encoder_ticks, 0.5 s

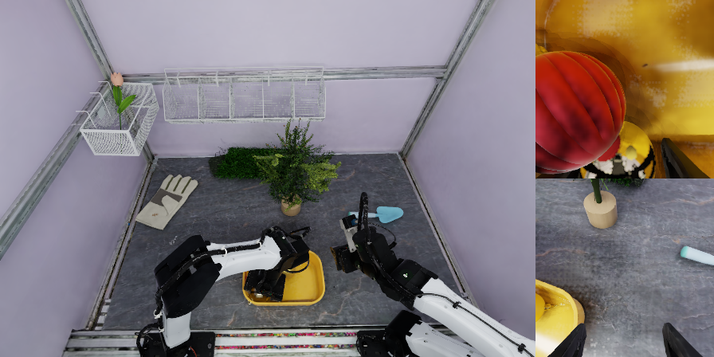R joints 37 48 33 -29 13 12, 237 -175 129, 69 23 -68, 32 -95 0, 69. L joints -60 107 71 -68 -1 -46, 134 73 30, -12 22 -97, -26 -95 -18, 65. Camera -121 46 879, 64 0 -77, -1 -100 -1
2472,2600,2424,1717,2201,2186,69,1365,3260,2852,1270,2042,1525,65

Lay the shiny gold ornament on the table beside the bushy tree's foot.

2472,2600,2424,1715,2201,2186,71,1363,3260,2860,1259,2039,1524,49
